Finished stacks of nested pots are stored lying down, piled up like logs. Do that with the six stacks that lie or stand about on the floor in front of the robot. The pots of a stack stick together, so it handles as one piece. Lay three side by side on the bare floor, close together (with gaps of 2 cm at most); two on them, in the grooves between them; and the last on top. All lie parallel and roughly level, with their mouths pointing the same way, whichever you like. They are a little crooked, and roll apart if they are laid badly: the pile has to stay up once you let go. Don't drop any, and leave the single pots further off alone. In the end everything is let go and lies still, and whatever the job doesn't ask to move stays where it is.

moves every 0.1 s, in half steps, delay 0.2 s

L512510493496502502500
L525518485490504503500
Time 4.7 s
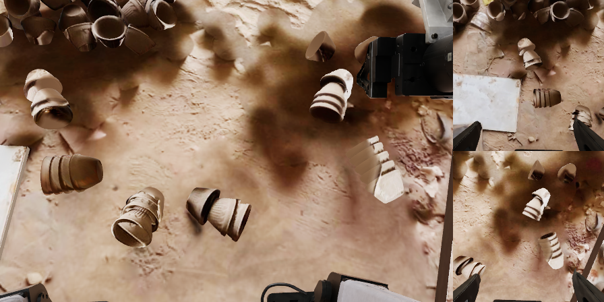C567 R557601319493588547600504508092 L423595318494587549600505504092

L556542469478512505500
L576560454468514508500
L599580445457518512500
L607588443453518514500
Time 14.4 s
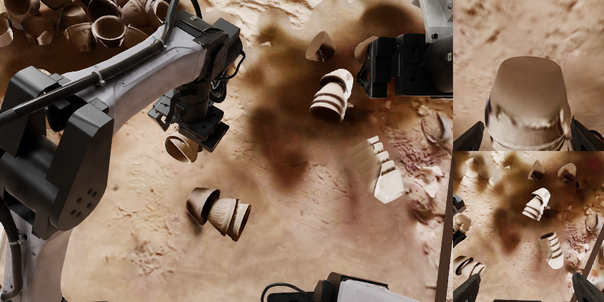C567 R557601319493588547600504508092 L493660331492600494583504445086

L530398469508446496500
L535422436510410497500
L546436414516386493500
L547450398512370493500
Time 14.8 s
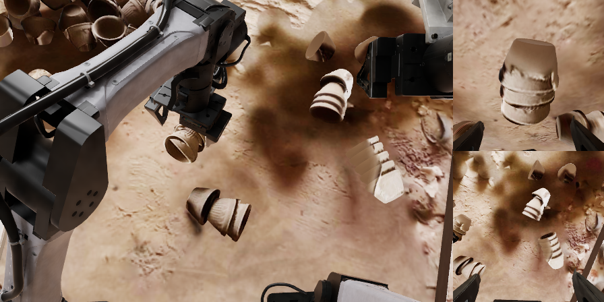C567 R557601319493588547600504508092 L493650329490599492590506457086

L549464398507360490500
L549474400500354492500
L549476398498352492500
L545476406499360490505
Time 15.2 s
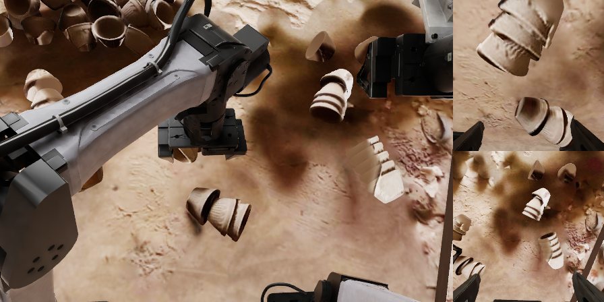C567 R557601319493588547600504508092 L497646314493600495599507513086

L540478414497368490505
L525494441494402492500
L518510465494434494500
L509506480496462494500
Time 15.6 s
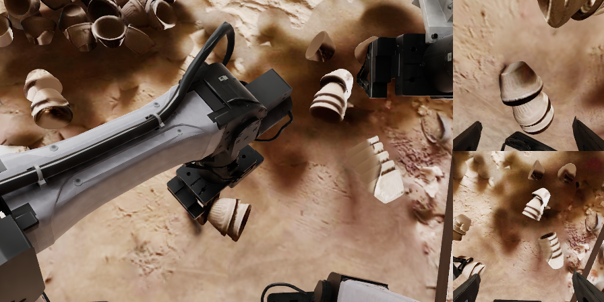C567 R557601319493588547600504508092 L501646300498600494573505569091

L507494484498478494500
L507484486498488494500
L509480488500494494500
L509480488500496492500
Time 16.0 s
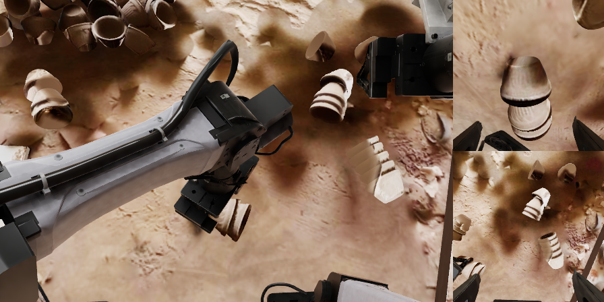C567 R557601319493588547600504508092 L501649297499600493557506582091

L509480488500498492500
L507482490500498494500
L504488494
L502494496
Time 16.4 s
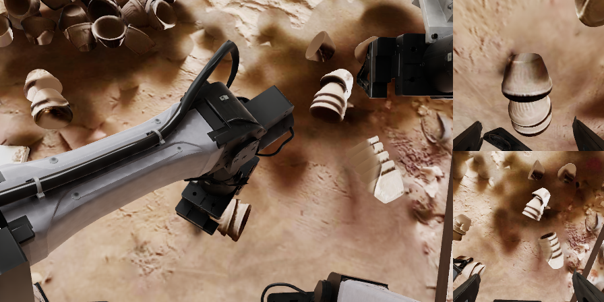C567 R557601319493588547600504508092 L501648297501600493555505583091

hold
hold
hold
hold
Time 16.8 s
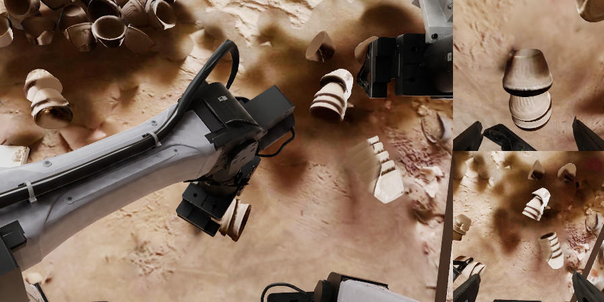C567 R557601319493588547600504508092 L502647296502600493555505583091

L500512498
L500528496500500496500
L498544492
L496552492
L498554492
L500556492
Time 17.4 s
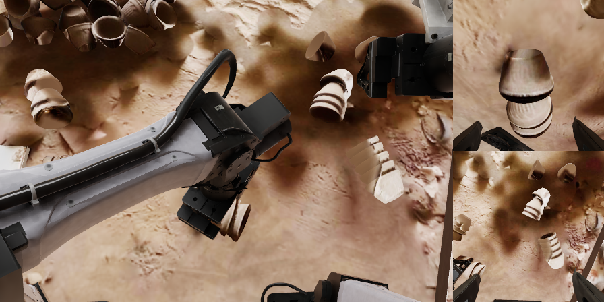C567 R557601319493588547600504508092 L502651296505600494555502583091

L498558492496500506500
L498558494494500506500
L498550496494500508500
L498540498494500508500
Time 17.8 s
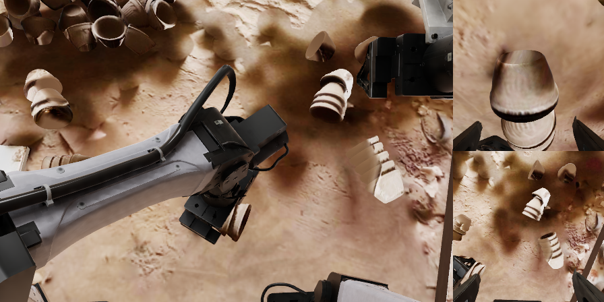C567 R557601319493588547600504508092 L503657295507600495555500583091

L498530498494500508500
L498526498496500506500
L498522498496500506495
L498522498496500506495
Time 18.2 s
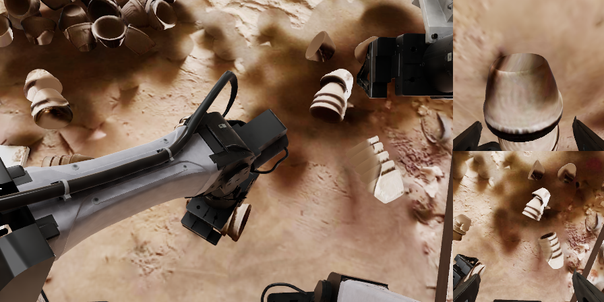C567 R557601319493588547600504508092 L504659295506600494555501583091

L498522500496500506494
L498522500496500506494
L500516500498500504494
L502506500500500500494
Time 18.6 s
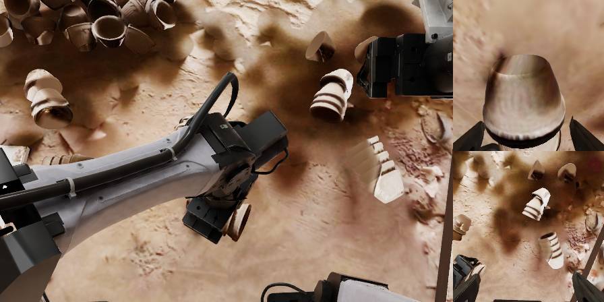C567 R557601319493588547600504508092 L503661295505600493555503583083

L502502502500500500494
L500502500500500500494
L500502500500500500494
L500500500500500500494
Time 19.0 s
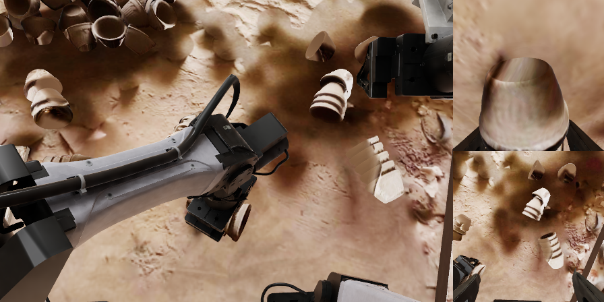C567 R557601319493588547600504508092 L504662295504600492555504583074

L500500500500500500494
L500500500500500500495
L500500500500500500495
L502486502500500500507
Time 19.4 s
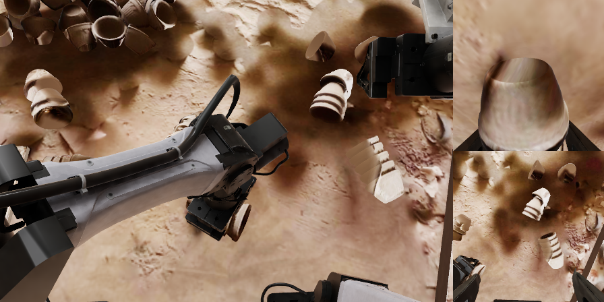C567 R557601319493588547600504508092 L504662295504600492555504583072

L506470504
L507428512502506498500
L507388520502512494500
L487372553507544484500
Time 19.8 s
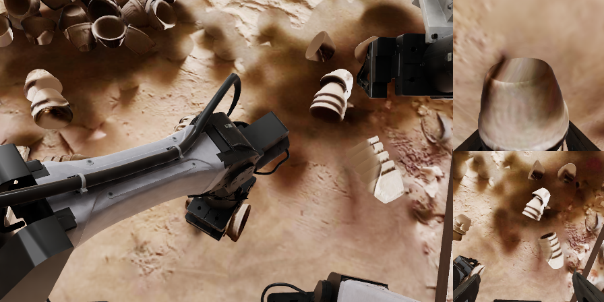C567 R557601319493588547600504508092 L503661295503600492555505583072

L466370580511574475500
L435406603516602469500
L423436604520622465500
L419458598522636465500
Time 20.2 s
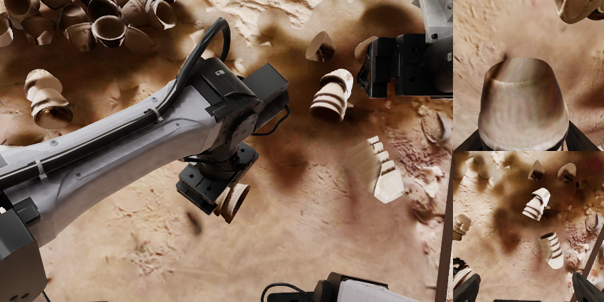C567 R557601319493588547600504508092 L501646300503599488566507575072

L425464598524644463500
L431472603528646461500
L429482602530648461500
L425502598528648459500
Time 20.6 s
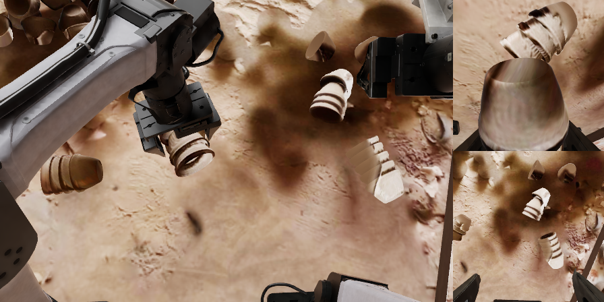C567 R557601319493588547600504508092 L488639321514599491596488524072

L423520594528646457500
L444562567514616465500
L468594542503586476500
L493580522497554484500
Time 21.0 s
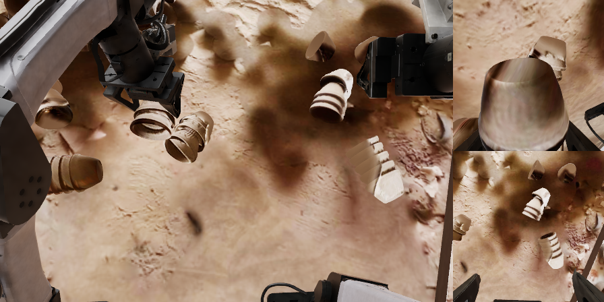C567 R557601319493588547600504508092 L478642336523596486589473463072

L507552516497530490500
L509514518505516490500
L507492518508508490500
L507484514508506490500
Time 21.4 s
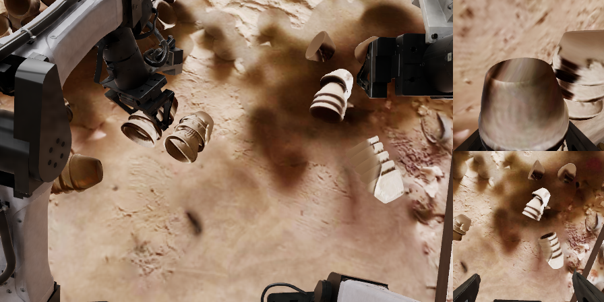C567 R557601319493588547600504508092 L476657338522594473575466444072

L505484512506504492500
L505484512506504492500
L505484512506504492500
L506488508504502494500
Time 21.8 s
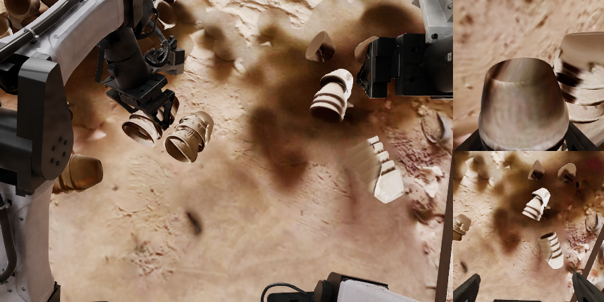C567 R557601319493588547600504508092 L476657339523594474574466442072

L504492504
L502496502
hold
hold
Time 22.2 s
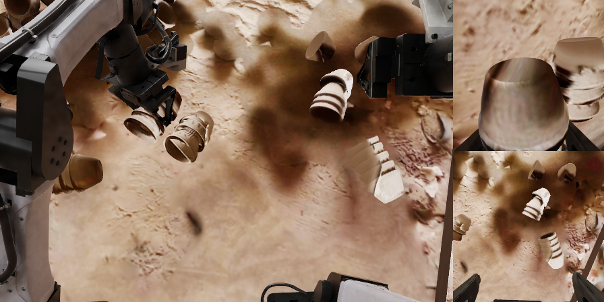C567 R557601319493588547600504508092 L477656340525594475572465440072

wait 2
L496508496502502498500
L490520492504502496500
L491526488
L491518484
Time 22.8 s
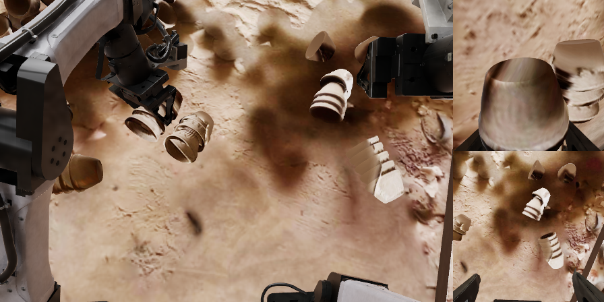C567 R557601319493588547600504508092 L477657341526594476571465439072

L492504494
L492502494
L492500494
L492502492
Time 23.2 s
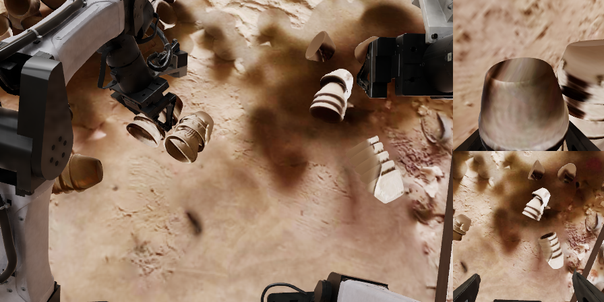C567 R557601319493588547600504508092 L477661340526594476570465438072

L492500492
L492500492
L494498492500498500514
L495498490500498500509
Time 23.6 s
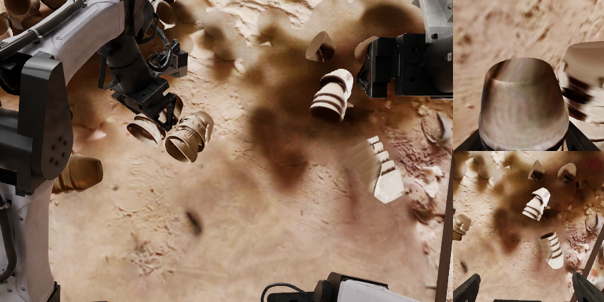C567 R557601319493588547600504508092 L477661340526594477570465438072

L492488496
L492482500
L490472505
L487462511
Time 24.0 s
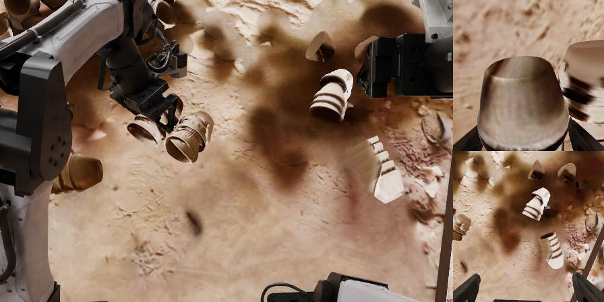C567 R557601319493588547600504508092 L477662340527593477570464438081

L479444519
L473432523504498502500
L430438528511472517500
L392454529514444533500
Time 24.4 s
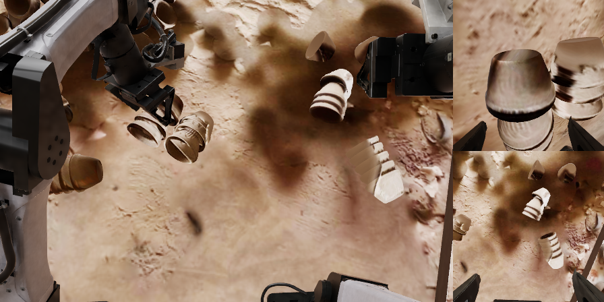C567 R557601319493588547600504508092 L476654341527593477570464439081

L353466517514412547505
L333470508517392555505
L330478503517380553506
L328486501519374551500
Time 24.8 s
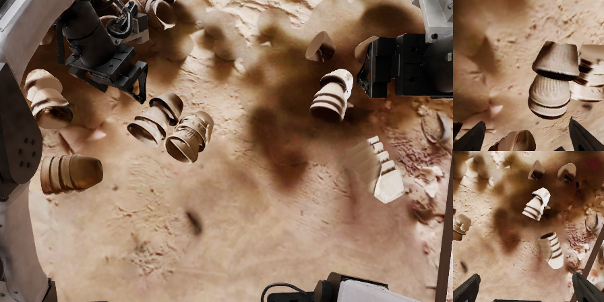C567 R557601319493588547600504508092 L463647346524597489584474453083

L340496500520380541500
L350498494520386535500
L392516489513416525500
L431530482505444518500
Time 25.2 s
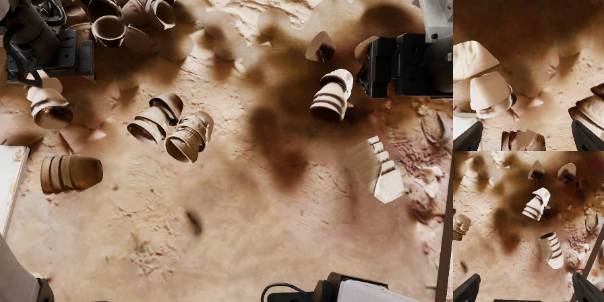C567 R557601319493588547600504508092 L434643351501599515599497513089

L463528482499470514500
L477518483497482512500
L479504489499486512500
L479500489499488510500
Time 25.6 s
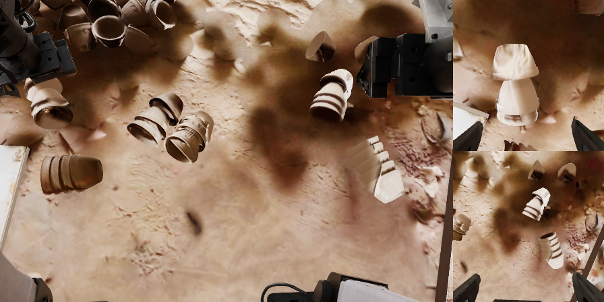C567 R557601319493588547600504508092 L425646350492598518593500538089

L481498489499490510500
L481498489499492510500
L482498491500494508500
L488500495500496506500
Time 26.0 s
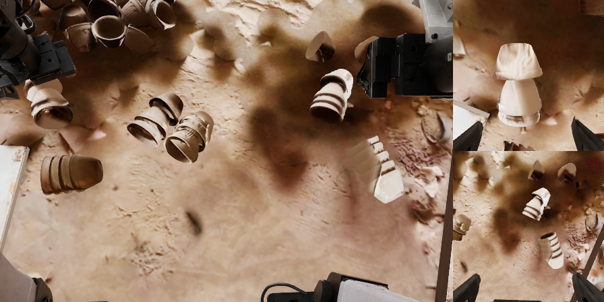C567 R557601319493588547600504508092 L424646350490598518592502540089

L492502498
L496502498
hold
hold
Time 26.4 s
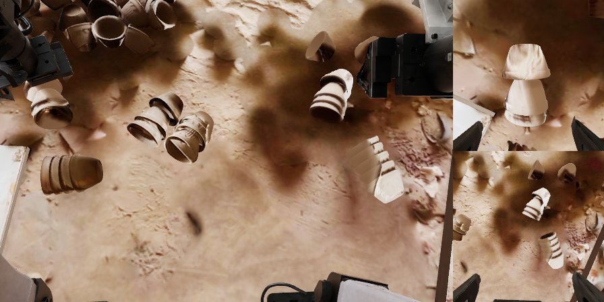C567 R557601319493588547600504508092 L422646349487598517590505542089

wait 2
L500516500
L496532500
L494558502
L494574506
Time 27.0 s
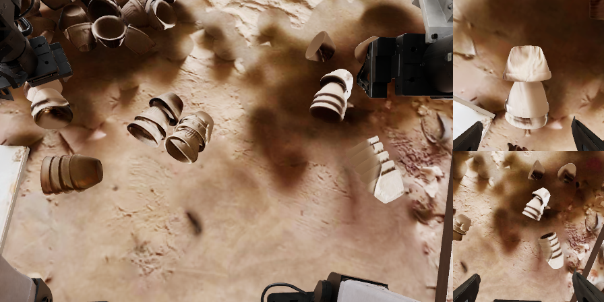C567 R557601319493588547600504508092 L421647349486597519590505543089

L496576506
L498580502490502497500
L500564502488502497500
L502546504490504497500
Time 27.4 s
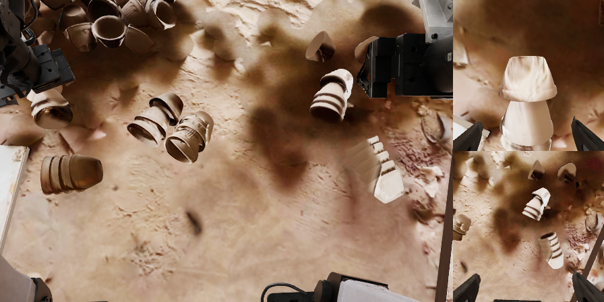C567 R557601319493588547600504508092 L420654351485596522590503544089

L502532504492504498500
L502524504494504500500
L502524504494504500495
L504524504492504498495
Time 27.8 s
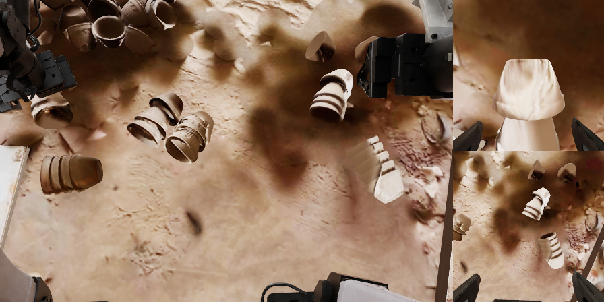C567 R557601319493588547600504508092 L419658351486597521590504544089

L504524504492504498494
L502522504494504500494
L504514504496504500494
L504502504498502500494
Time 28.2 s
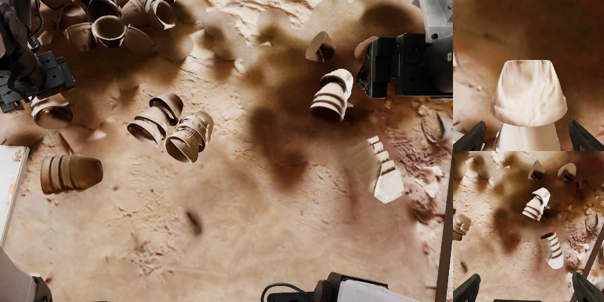C567 R557601319493588547600504508092 L419660351486597519590505544081

L502500506500502500494
L502500502500502500494
L502502498500502500494
L504502498500500498494
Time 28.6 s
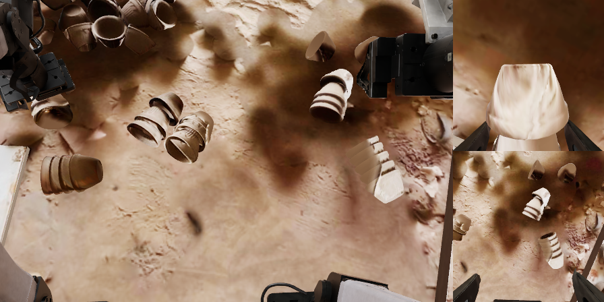C567 R557601319493588547600504508092 L419661352486597518590505543072

L502502498500500498494
L502502498500500498495
L502502498500500498507
L502486504
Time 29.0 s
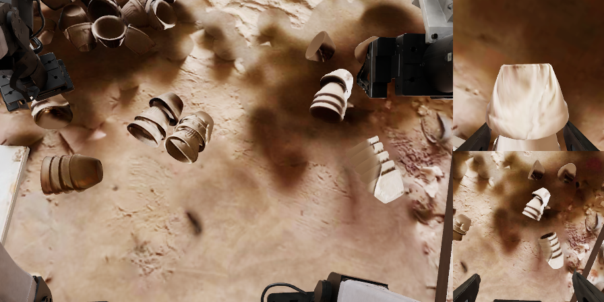C567 R557601319493588547600504508092 L419661352486597518590505543070

L502470508
L510424508500504500500
L517384513506506502500
L560368503512520509500
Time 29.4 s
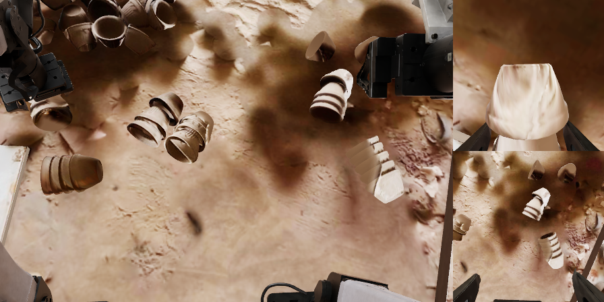C567 R557601319493588547600504508092 L420660351486598515590506543070

L605366487517536513500
L644390465519550517500
L655416450521556521500
L651450438515554525500
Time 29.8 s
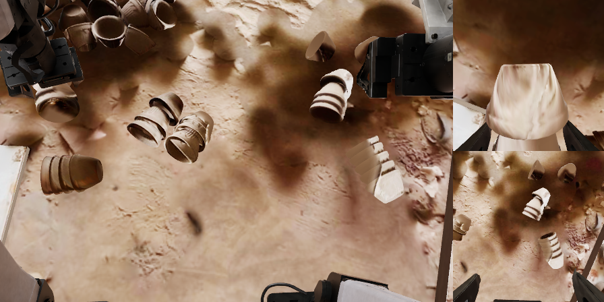C567 R557601319493588547600504508092 L432646349487598515595509530070

L648474433509554528500
L643480437508550530500
L639476437510548531500
L639474443513546529500
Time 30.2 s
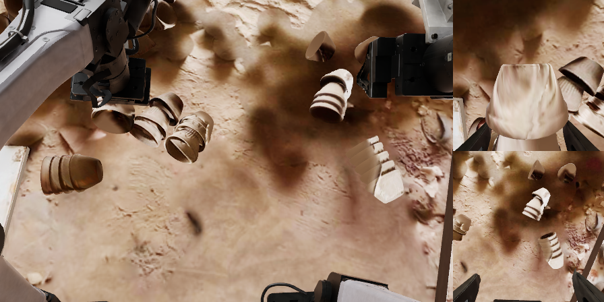C567 R557601319493588547600504508092 L464639339485596525598517494070

L644472455513546529500
L640496459513544529500
L634518457513542527500
L588558470513528521500
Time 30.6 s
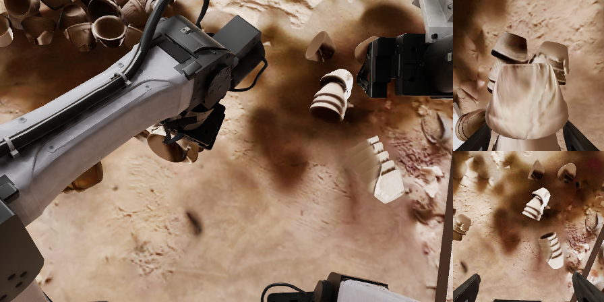C567 R557601319493588547600504508092 L493638325481593531587531462070

L549586488513514515500
L514578509512502509500
L491564514507496510500
L489530513508496508500
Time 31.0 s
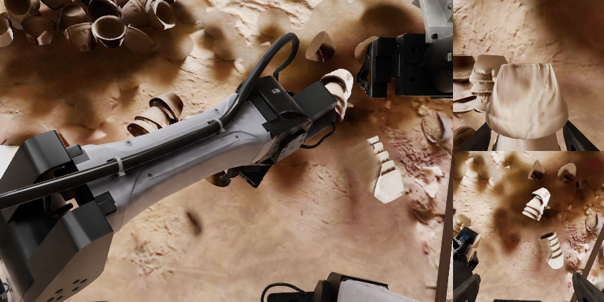C567 R557601319493588547600504508092 L512649318481591537575538446070

L489506511508496506500
L490498509510496505500
L492496510510496505500
L492496510508496504500
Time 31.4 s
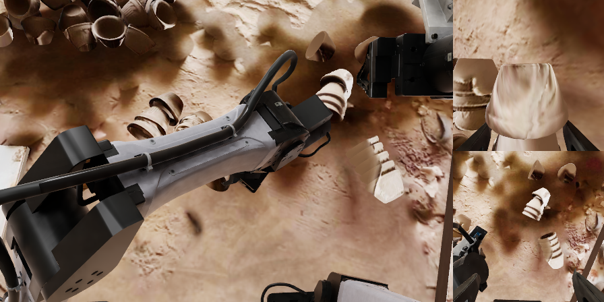C567 R557601319493588547600504508092 L512656319478590537574540446070

L490496509508496502500
L492496506506496502500
L494498504504496502500
L496496502
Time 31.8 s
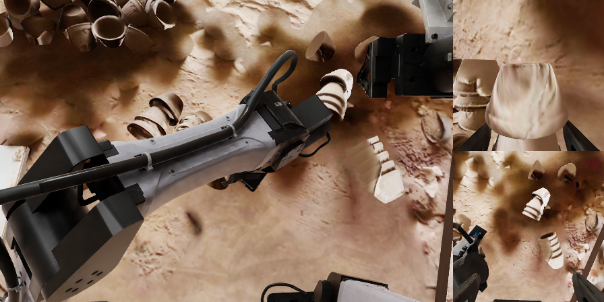C567 R557601319493588547600504508092 L511656320477589538574542447070

hold
hold
hold
hold
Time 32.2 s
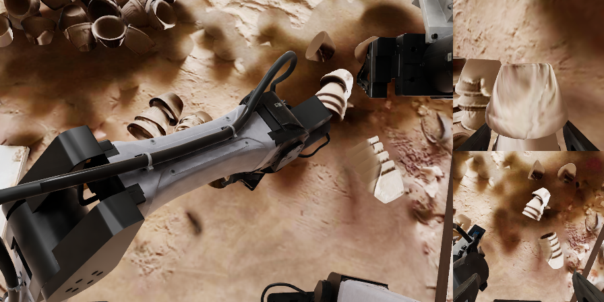C567 R557601319493588547600504508092 L511655320476589540575543449070

L492510494498502500500
L485522489498504502500
L486526491
L498514498
L506504504
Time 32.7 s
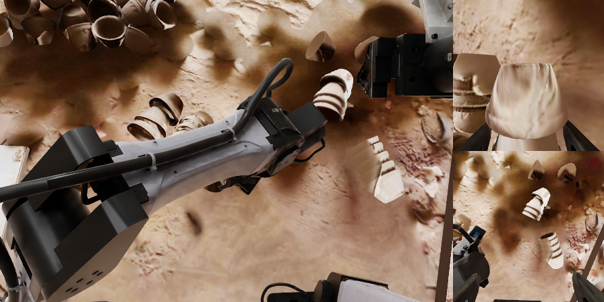C567 R557601319493588547600504508092 L509659319474589538574544449070

L506504504
L504506502
L504506502
L502506502
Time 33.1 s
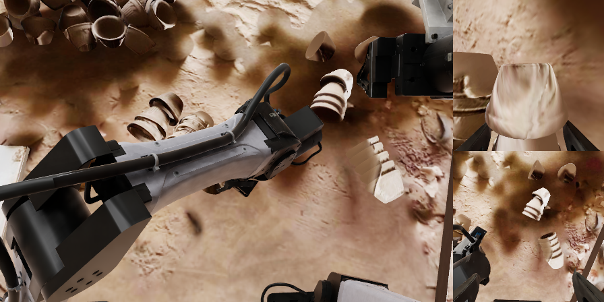C567 R557601319493588547600504508092 L509660319475589539574543449070

L502506502
L500504502498504500514
L500504504498504500509
L504498502
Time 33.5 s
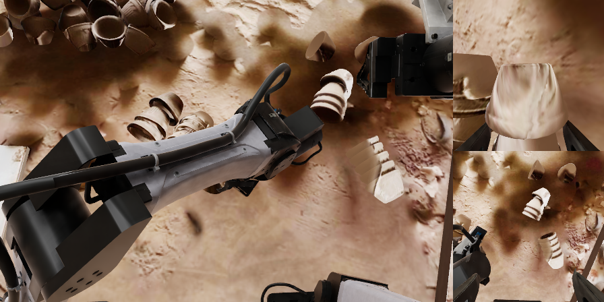C567 R557601319493588547600504508092 L509661319475589539574543449073

L506492502
L510480501
L518470501
L528452499
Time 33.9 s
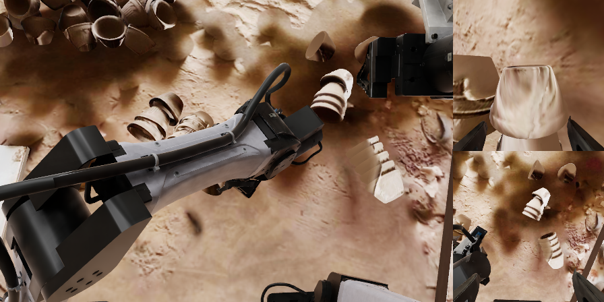C567 R557601319493588547600504508092 L509660319475589539574544448080

L534440498
L508422492494510496500
L479412485488518495500
R502512508496504502500 L417432478478534495500
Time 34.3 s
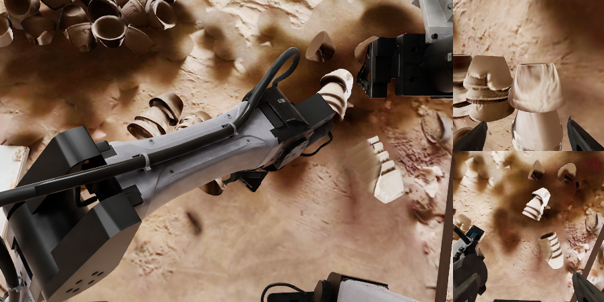C567 R557601319493588547600504508092 L510652319474589539573544448080

R501524514492506504500 L377444478471546488500
R506560542480516505500 L347468476464556490506
R511590567468526508500 L351490474460564492506
R513626593455536510500 L359502473458572490505
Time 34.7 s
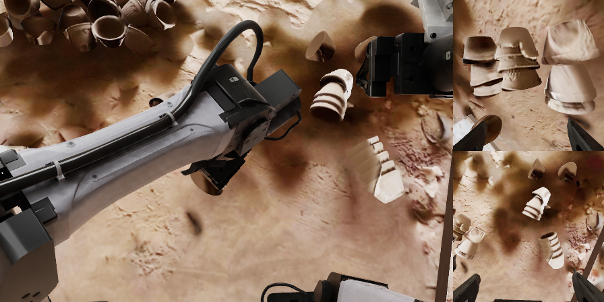C567 R557602320493589546600504508092 L498644317476591534567541438080

R517638607451542510500 L365502473459578486500
R518634615454548504500 L369500475461580480500
R518622619460550500500 L371498473463584478500
R513618593468542496500 L391506472469580476500
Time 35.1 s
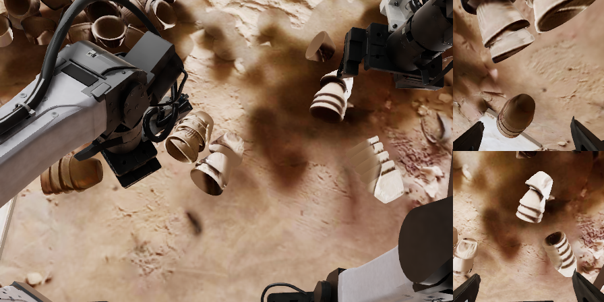C567 R559623335493598521599510490092 L465643314484597519549525416087

R511618567474534497500 L411510473475576475500
R506588544486522495500 L459520480483560475505
R504558536496512496500 L495528488491546480505
R501524524502506496500 L518522493495530482500
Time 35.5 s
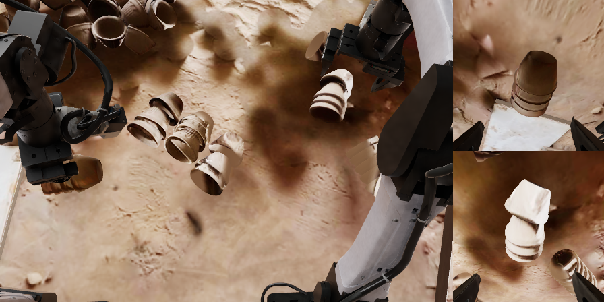C567 R561645349494600500595505469092 L442644311493600506525507404088

R499508516 L522514497499518484500
R497504510 L520506499499510486500
R497504510 L518506497499506486500
R497504510 L518504499499504486500
